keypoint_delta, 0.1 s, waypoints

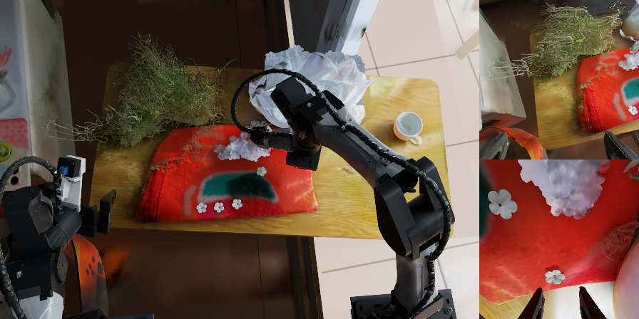R 136 1077 353, 1 100 0, 23 0 97, 36. L -285 943 243, 17 66 73, 97 0 -23, 93. Camera 1124, 0 95 31, 100 0 0

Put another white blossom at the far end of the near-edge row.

R500500501499500497499501497 L499495497499500498509500500
